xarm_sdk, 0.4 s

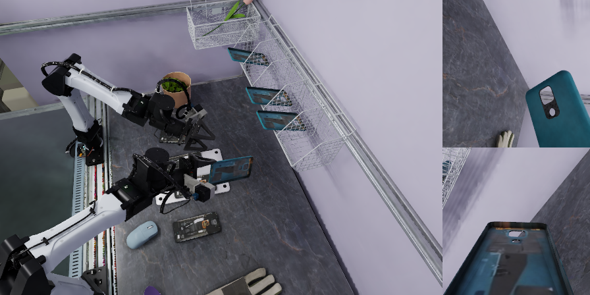R 421 -97 251, 93 12 -34, -23 -55 -80, 76. L 441 41 212, 80 -48 -37, 25 -30 92, 93. Camera 352 -465 929, 15 55 -82, 97 -26 0
right.set_servo_cartesian([421.2, -96.9, 250.7, -113.1, -29.3, -71.2])
right.set_gripper_position(693)
left.set_servo_cartesian([440.7, 41.5, 212.5, 111.8, -6.7, 56.2])
left.set_gripper_position(850)

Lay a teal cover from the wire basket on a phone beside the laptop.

right.set_servo_cartesian([407.7, -101.8, 241.5, -106.9, 3.1, -79.1])
right.set_gripper_position(562)
left.set_servo_cartesian([459.3, -22.5, 220.0, 104.2, 10.6, 61.6])
